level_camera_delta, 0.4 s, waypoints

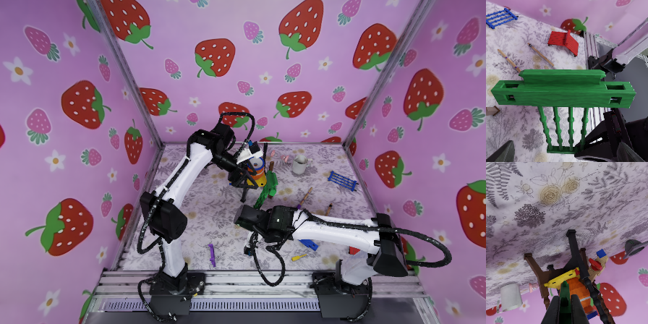R 39 704 317, -17 80 58, -92 -33 19, 10. L 35 578 403, 80 55 -24, -1 -38 -92, 84. Camera 882, -1 77 64, 100 1 0

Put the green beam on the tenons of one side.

R521462488490515510490 L499513499494502502501
